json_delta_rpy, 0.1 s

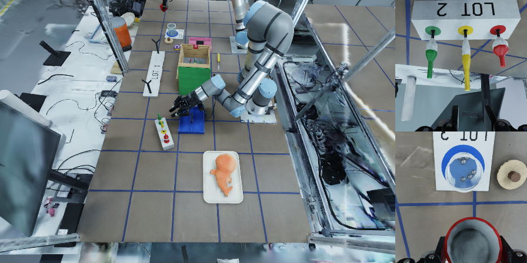R 730 -520 239, 25 0 -97, -1 100 0, 58. L 576 578 224, 81 32 -49, -37 93 0, 33. Camera 455 1131 1014, -2 -48 -87, -100 -1 3

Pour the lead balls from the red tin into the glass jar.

{"right": {"grip": 0.22}, "left": {"grip": 0.38}}
